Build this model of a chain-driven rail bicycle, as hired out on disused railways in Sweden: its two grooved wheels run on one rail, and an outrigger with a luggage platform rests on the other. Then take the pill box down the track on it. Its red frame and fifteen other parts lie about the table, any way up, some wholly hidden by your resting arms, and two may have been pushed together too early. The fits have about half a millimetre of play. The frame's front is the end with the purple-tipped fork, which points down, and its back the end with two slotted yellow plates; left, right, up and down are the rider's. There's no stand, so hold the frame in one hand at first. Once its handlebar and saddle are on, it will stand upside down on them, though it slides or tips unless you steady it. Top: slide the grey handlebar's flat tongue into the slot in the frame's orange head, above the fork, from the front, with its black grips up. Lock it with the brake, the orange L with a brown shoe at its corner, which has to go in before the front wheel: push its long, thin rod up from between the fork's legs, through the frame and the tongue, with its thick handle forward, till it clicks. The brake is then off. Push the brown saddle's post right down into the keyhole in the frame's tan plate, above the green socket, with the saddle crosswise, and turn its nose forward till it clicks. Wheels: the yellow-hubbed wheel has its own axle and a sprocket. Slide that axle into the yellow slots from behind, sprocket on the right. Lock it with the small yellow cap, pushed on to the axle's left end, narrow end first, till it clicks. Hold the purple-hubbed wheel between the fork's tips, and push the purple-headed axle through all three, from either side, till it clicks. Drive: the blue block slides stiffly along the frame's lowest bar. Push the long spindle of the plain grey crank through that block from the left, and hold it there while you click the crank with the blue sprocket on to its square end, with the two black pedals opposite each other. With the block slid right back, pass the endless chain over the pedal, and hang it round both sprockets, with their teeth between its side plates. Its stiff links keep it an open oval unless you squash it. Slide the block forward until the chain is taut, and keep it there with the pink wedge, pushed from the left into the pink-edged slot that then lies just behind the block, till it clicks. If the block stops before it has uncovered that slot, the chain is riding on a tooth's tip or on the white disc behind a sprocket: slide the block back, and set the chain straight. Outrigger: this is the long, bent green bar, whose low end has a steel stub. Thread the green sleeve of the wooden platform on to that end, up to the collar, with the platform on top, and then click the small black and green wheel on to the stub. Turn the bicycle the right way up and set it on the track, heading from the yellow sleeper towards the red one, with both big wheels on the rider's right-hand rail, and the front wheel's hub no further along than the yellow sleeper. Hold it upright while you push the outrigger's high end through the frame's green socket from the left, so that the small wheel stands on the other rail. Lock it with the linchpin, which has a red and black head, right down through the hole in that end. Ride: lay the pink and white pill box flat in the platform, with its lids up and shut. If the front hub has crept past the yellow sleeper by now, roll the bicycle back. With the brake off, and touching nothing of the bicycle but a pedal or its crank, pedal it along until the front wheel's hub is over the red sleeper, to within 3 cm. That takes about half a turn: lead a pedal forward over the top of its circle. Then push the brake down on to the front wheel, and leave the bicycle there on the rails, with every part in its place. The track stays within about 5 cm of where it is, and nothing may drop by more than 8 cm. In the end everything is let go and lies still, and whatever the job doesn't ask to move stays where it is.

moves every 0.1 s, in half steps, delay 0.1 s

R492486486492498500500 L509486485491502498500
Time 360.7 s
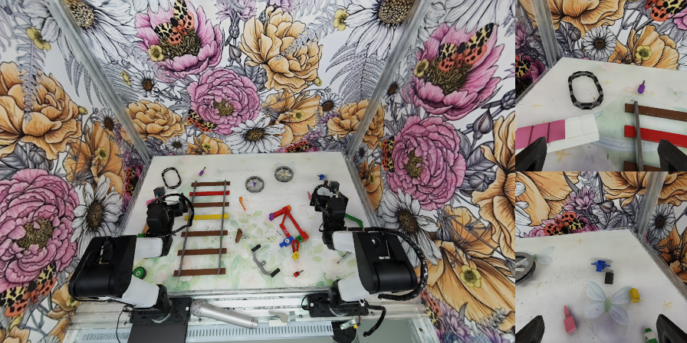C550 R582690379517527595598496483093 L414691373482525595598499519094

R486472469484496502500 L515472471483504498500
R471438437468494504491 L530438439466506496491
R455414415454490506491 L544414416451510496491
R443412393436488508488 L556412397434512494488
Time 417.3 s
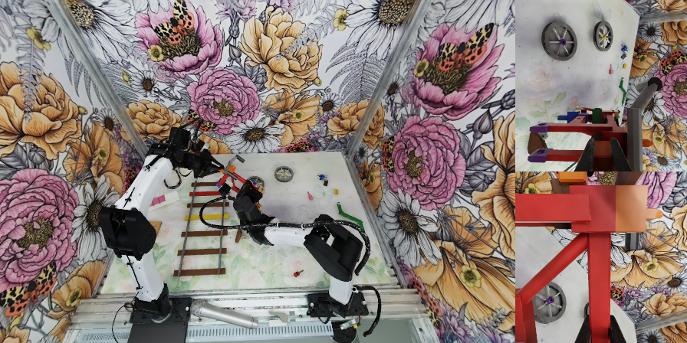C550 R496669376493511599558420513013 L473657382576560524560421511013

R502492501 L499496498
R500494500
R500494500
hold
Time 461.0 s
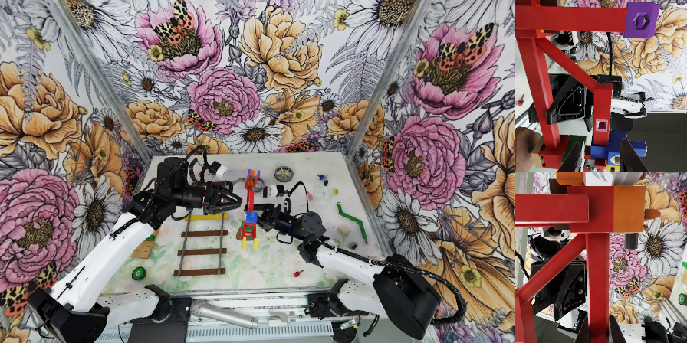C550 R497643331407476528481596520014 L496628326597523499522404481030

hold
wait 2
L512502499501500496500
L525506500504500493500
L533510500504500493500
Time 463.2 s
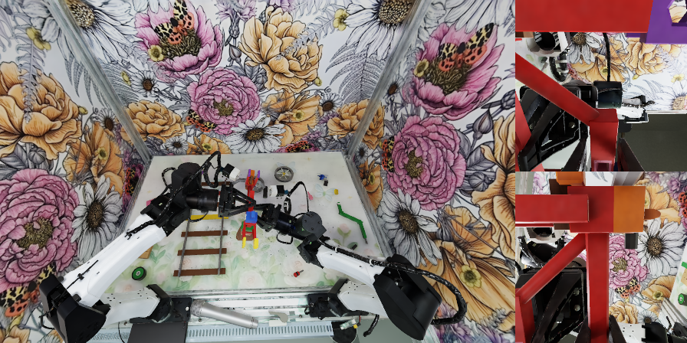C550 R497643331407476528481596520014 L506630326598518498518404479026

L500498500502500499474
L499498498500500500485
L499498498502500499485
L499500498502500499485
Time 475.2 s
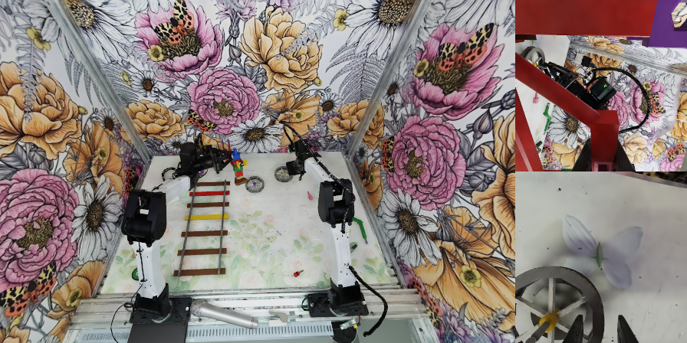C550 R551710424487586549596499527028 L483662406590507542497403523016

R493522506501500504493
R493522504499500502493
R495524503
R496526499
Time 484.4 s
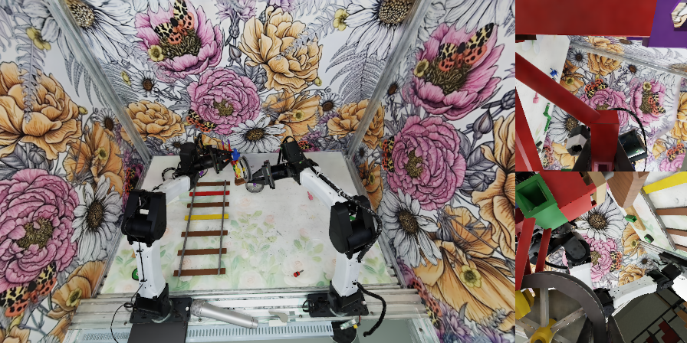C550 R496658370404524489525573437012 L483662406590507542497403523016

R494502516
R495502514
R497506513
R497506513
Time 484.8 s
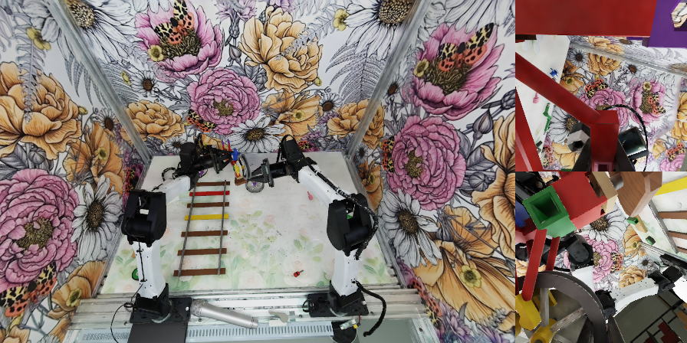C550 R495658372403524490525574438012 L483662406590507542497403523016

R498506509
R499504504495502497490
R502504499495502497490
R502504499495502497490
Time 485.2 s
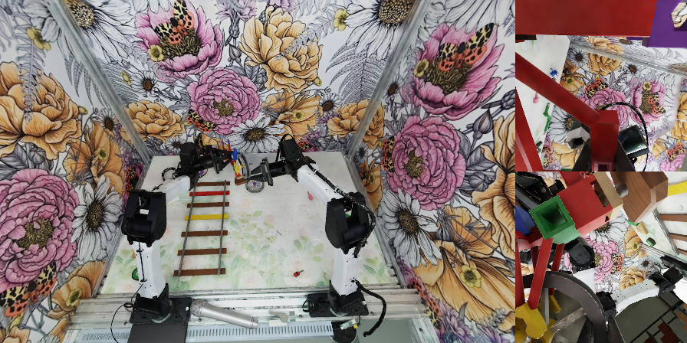C550 R495658374403524490525574438012 L483662406590507542497403523016

R502504499495502497490
R502506499495502497490
R502504501
R501504502
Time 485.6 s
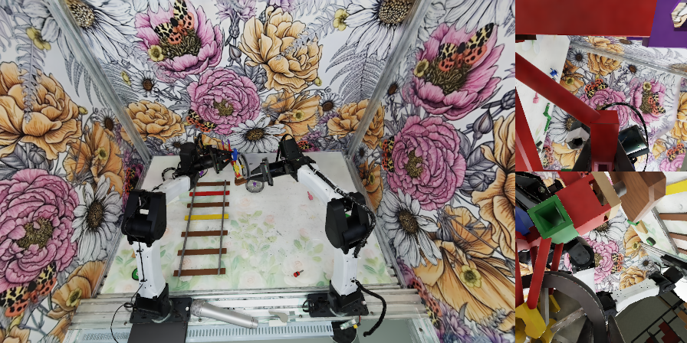C550 R495659373403524490525574437012 L483662406590507542497403523016

hold
hold
hold
hold
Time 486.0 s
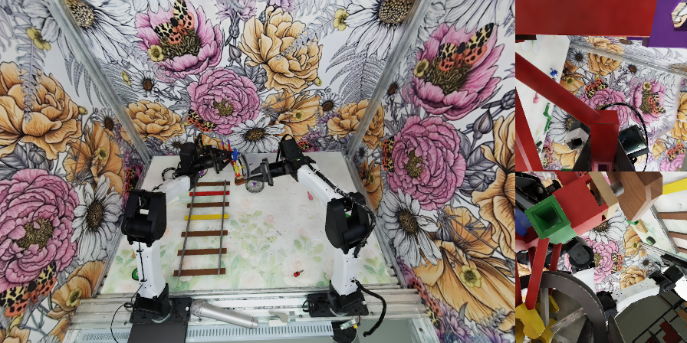C550 R495659373404524489525573436012 L483662406590507542497403523016

hold
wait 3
R499502504
R498502507
R496504509
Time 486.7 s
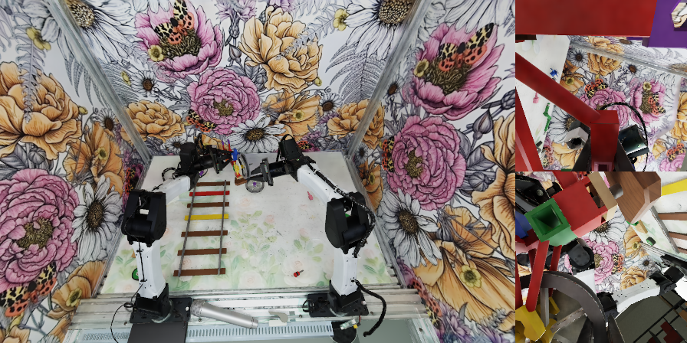C550 R495659374404524490525573436012 L483662406590507542497403523016

R495506512498502499490
R496506509
R496506509
R496506509
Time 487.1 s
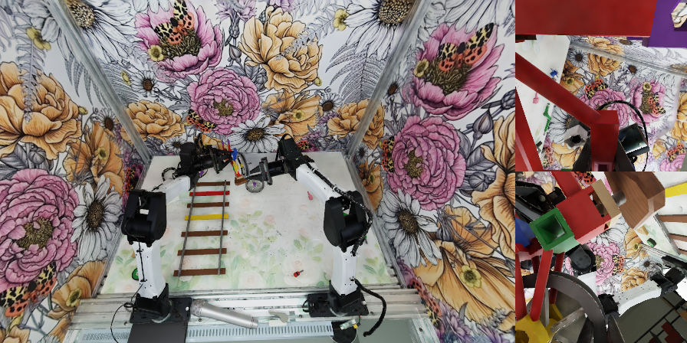C550 R494659375404525490525572435012 L483662407590507543497403523016

R498504509
R500504506
R501504502
R501504502
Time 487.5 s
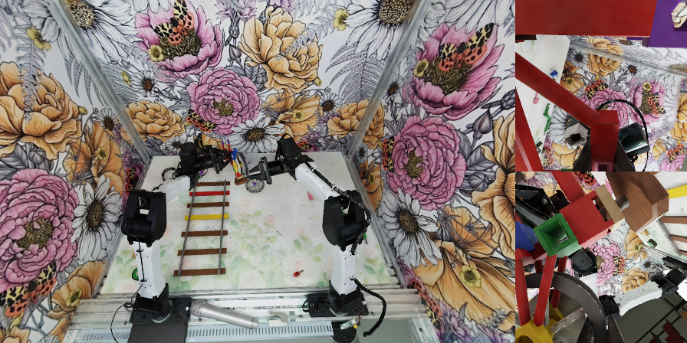C550 R494660376404525490525572435012 L483662407590507543497403523016

hold
R501504502
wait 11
R499504504
R498504507
R495508514
R496510517
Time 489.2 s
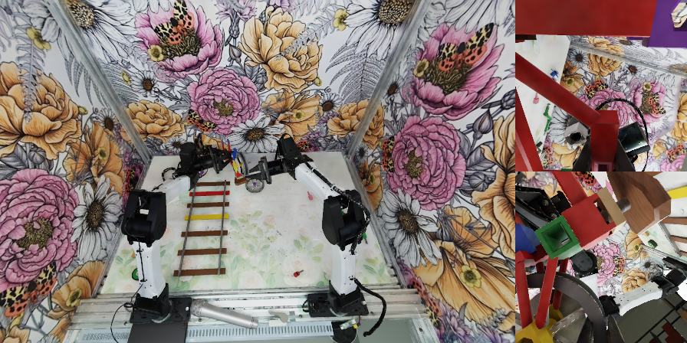C550 R493660377404525490525572435012 L483662407590507543497403523016

R498510515502502499490
R499510513504502501490
R500510508501506498490
R500510506501512496490
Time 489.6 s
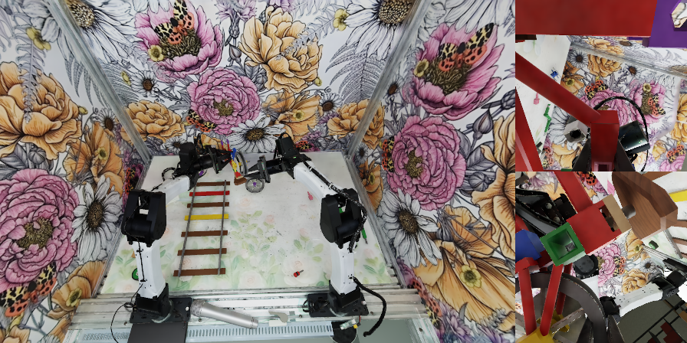C550 R492660378403524490525573436012 L482662407590507543497403524016

R501506498497506497490
R504500491495500497490 L503498497
R506498492495500495490 L503496497
R506498492495500495490 L503496497
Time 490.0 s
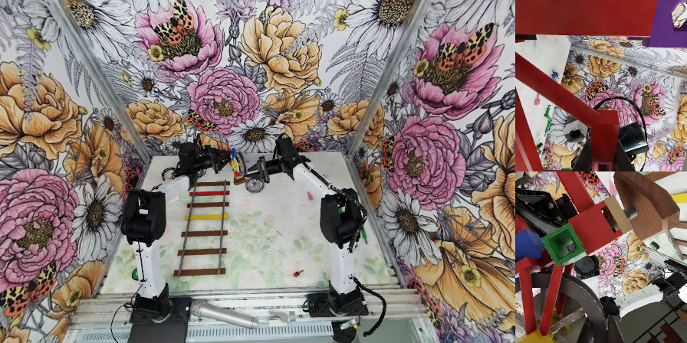C550 R492661378403523490524573436012 L482662407590508543497403524016

R505500495 L504496499
R503500495 L502496499
R503500495
R503502497
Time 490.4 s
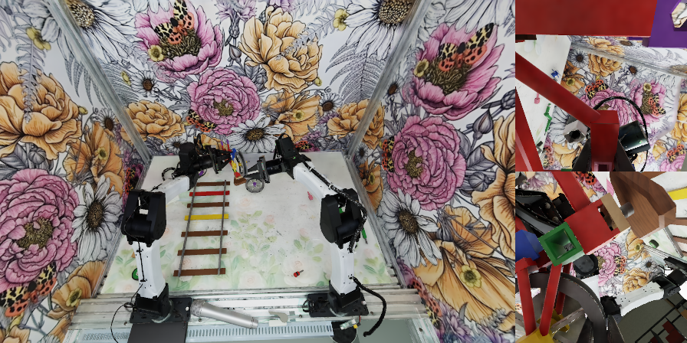C550 R492660378403524489525572435012 L482662407590508543497403524016

R503502497
hold
hold
hold
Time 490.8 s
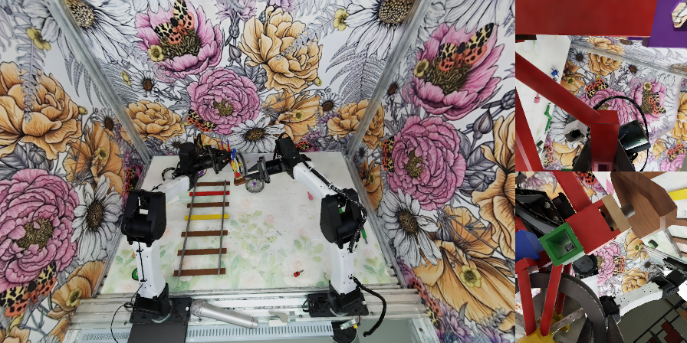C550 R492660378404524489525572436012 L483662406590507542497403524016

R502500499498502499514
R502498501500502500508
R502498501500502500506
R502492499 L497502503
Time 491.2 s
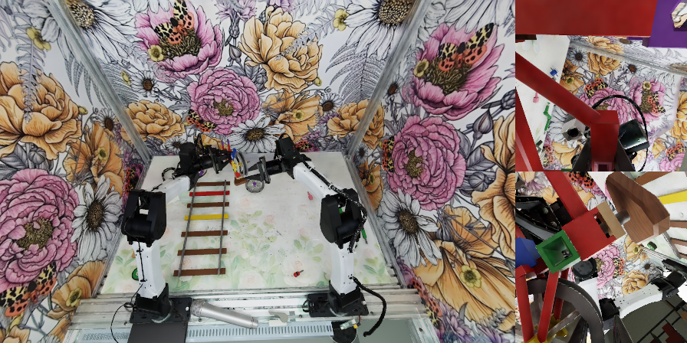C550 R492661378404526490526572435021 L483662406590507542497403523016

R499494498 L495502503
R499498498 L495500503
R510494499 L495500503
R520492499 L495502503
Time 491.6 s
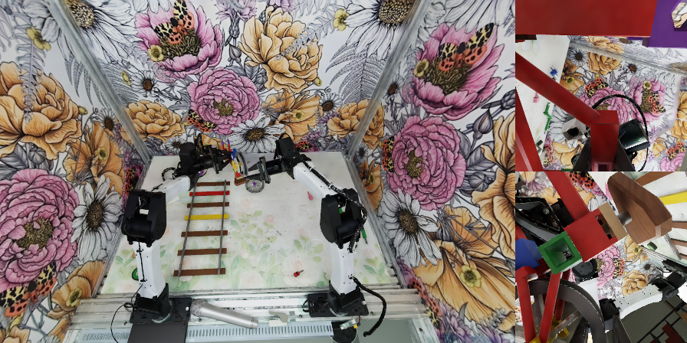C550 R492661378404525491525572435020 L483662406591507542497403523016

R544488501 L497502503
R565480502
R581478508504500499500
R585476511510500499500 L496500501
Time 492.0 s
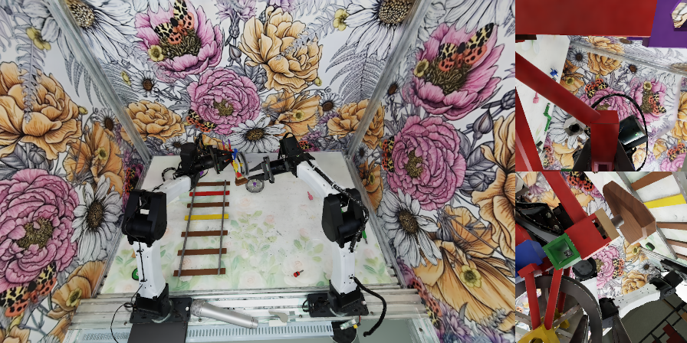C550 R499662379404527492525571434020 L484662406590507542497403523016

R581494518529500492500 L510504499499504502490
R581526524542504485500 L526506497495506503490
R593554540557510473500 L561514495487514507490
R604566551569514463500 L587520494482518511490
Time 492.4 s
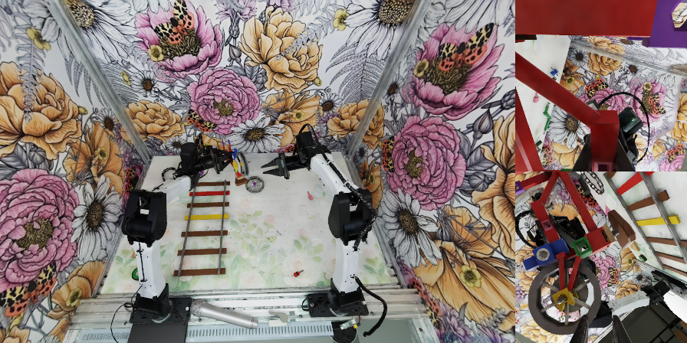C550 R513661384406534501527577442019 L484662406590508542497403525016

R619558552579514455506 L613530491479524514490
R624534557590512448506 L621554487471526516490
R632516557594510440506 L595570492469520516490
R639514557593508435500 L567574495469516516490
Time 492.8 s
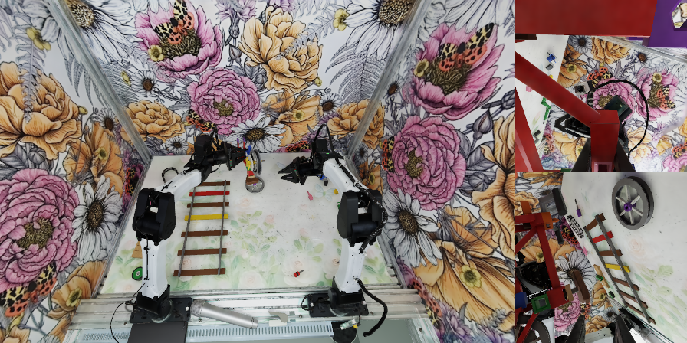C550 R533676390418553521542581460025 L501659405594513531503404529016

R650518552585506428500 L536562497477508514490
R657520548579506424500 L515546500484504510490
R663516540572504417506 L506534500489502507490
R667508531566504413506 L506526500493502504490
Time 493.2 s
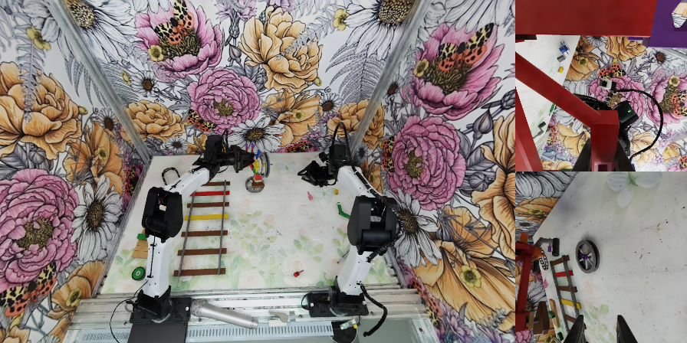C550 R557685394441568544568571482028 L507665404595520525509408538016

R667504523560502412505 L507522502495504503490
R665506515554502412500 L507522502497504503490
R650532511543500419500 L506522500
R633554509536500424500 L503520497
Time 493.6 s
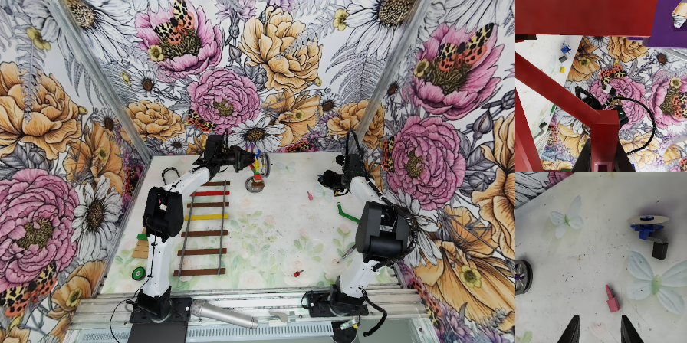C550 R582693393473576559591540490034 L507666404595521525510408538016

R611568504530500434500 L501512498
R598570502528500439500 L501504498
R575548511527498452500
R558530518525498462500 L501496498
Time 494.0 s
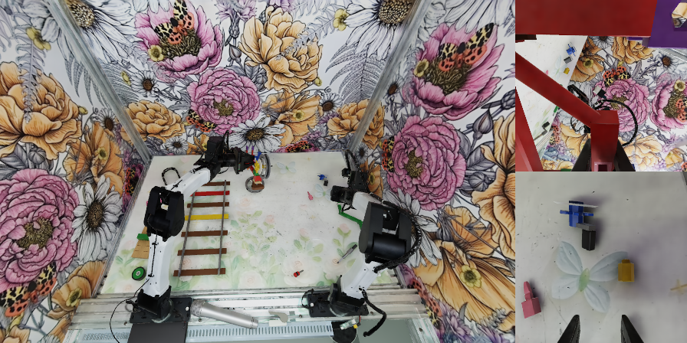C550 R598709387497578562599512490034 L507668404594522524511409540016

R538502527525498475500 L501494498
R523482531523498484500 L501494498
R512476532518498491500 L501494498
R507482525515498494500 L500496500
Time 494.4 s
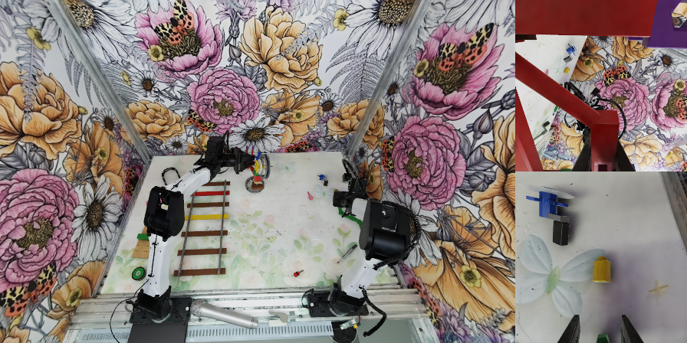C550 R603713386505575566600501491034 L507668404595522524511409540016

R506486521514498496500
R504486522512496499500
R502490516510498499500
R501494510506498500500
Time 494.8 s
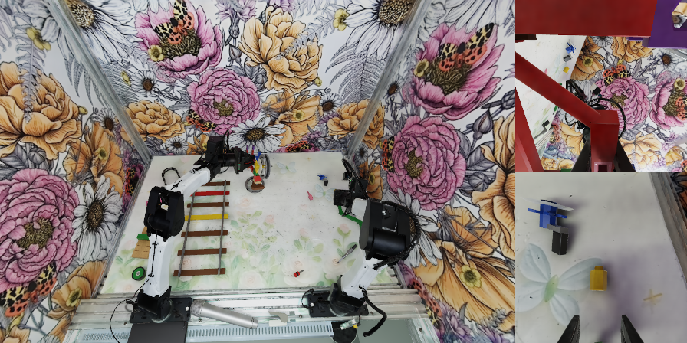C550 R604712388507573568600499492034 L507668404595522523511409540016

R500496506
R497498503
hold
R496502499
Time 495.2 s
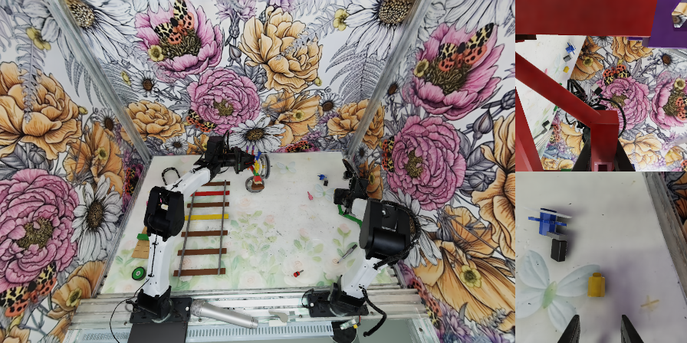C550 R605711390507571570600498492034 L507668404595522523511409540016

R496502499
hold
hold
hold
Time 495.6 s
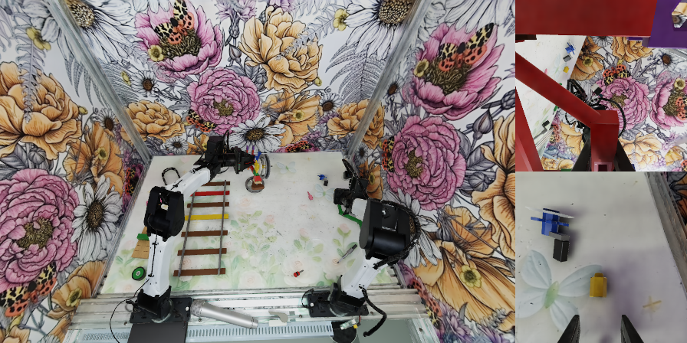C550 R604711390506571570600499492034 L507668404595522523511409539016

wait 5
R500508506498502501500
R499516513499504502500
R500522525501506502500
R503518534505508503500
R507502544509510502500
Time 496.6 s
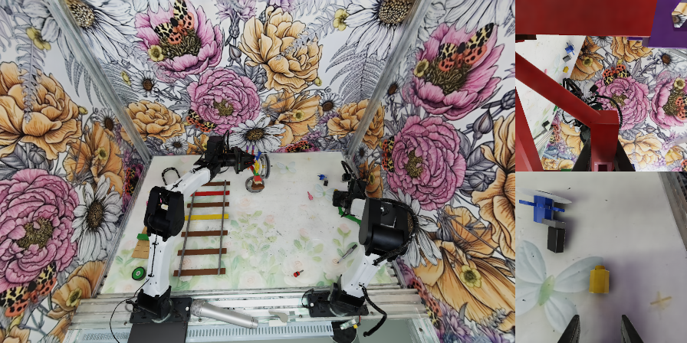C550 R604717389505574567600501492034 L507668404595522523511409539016

R506490548512508499500
R506482546512506497500
R505484542512506497500
R506488538510506497500
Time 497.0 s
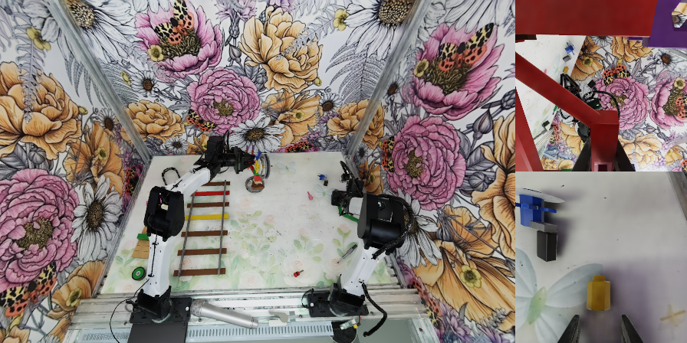C550 R604720392505574567599503490034 L507668404595522523511409539016

R504486532509504496500
R504486532509504496500
R504490530507504496500
R504490530505504497500
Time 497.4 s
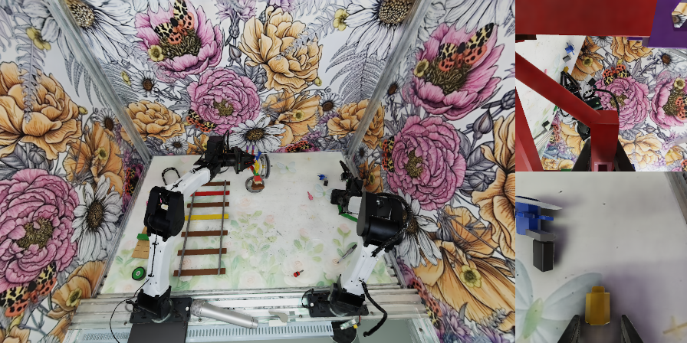C550 R605720395506573569599502489034 L507668404595522523511409539016

R502490524505504497500
R500492516
R502492514504504499495
R502490514504504499495
